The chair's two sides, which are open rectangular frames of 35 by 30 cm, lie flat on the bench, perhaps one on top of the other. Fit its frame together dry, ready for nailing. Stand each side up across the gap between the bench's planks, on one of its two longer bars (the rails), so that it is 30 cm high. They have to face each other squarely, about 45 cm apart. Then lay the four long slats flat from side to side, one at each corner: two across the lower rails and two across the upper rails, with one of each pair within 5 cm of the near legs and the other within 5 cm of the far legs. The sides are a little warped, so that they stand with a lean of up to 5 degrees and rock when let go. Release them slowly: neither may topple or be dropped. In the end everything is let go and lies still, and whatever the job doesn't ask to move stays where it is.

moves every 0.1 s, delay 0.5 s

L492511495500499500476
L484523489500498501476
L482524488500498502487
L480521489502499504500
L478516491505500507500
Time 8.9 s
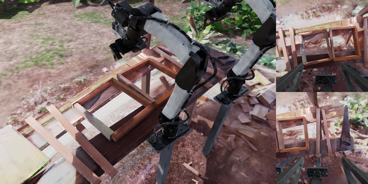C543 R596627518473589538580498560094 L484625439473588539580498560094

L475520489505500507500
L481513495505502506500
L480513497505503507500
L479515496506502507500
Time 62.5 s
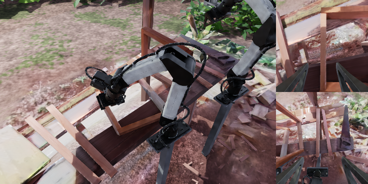C543 R596627518473589538580498560094 L462686422474589536588507548070

L494516507502498503500
L496514506502499502500
L496512505
L496509505
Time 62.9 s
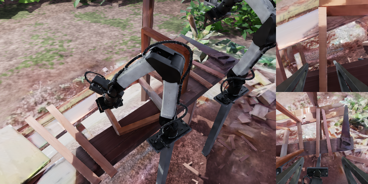C543 R596627518473589538580498560094 L459695426475590536588506547070

L497508505
L498508505
L499508504
L499509504
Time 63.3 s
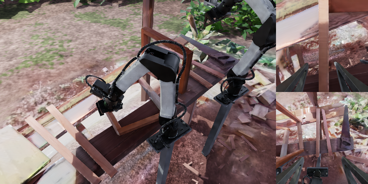C543 R596627518473589538580498560094 L458701426473589536588507547070

L500506504
L500504504
L500501504
L500500504
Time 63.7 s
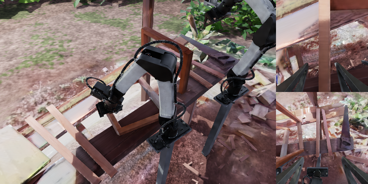C543 R596627518473589538580498560094 L458703426472589537588508547070

L501501504
L501501504
L501501503
L501501503
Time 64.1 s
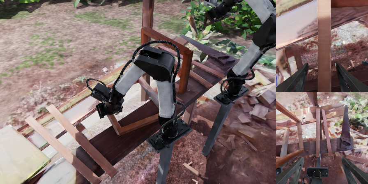C543 R596627518473589538580498560094 L458705426472589537588508547070

hold
hold
hold
hold
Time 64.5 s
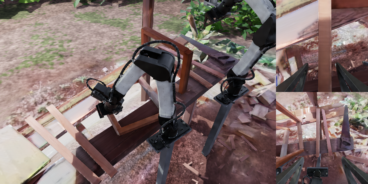C543 R596627518473589538580498560094 L457705427472588537588508548070

hold
L500500500500500500460
L500500500500500500460
L500500500500500500460
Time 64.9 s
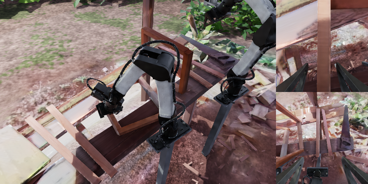C543 R596627518473589538580498560094 L457705427472588537587508548070

L500500500500500500469
L499499499500500500479
L499499499500500500479
L499499499500500500479
